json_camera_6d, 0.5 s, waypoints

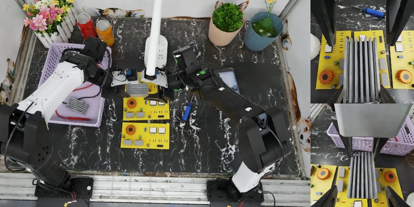R -28 -52 823, -85 18 49, -3 -95 30, 71. L -101 -50 833, 62 28 73, -1 94 -35, 44. Camera 895, 2 -35 -94
{"right": {"position": [-0.028, -0.052, 0.823], "rotation": [-0.520, -0.239, -0.820, -0.034, -0.953, 0.300], "gripper": 0.071}, "left": {"position": [-0.101, -0.050, 0.833], "rotation": [0.787, -0.209, -0.581, -0.011, 0.936, -0.352], "gripper": 0.044}}

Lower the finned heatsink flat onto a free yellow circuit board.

{"right": {"position": [-0.030, -0.049, 0.835], "rotation": [-0.526, -0.256, -0.811, -0.031, -0.947, 0.319], "gripper": 0.056}, "left": {"position": [-0.101, -0.051, 0.833], "rotation": [0.787, -0.209, -0.581, -0.011, 0.936, -0.351], "gripper": 0.000}}
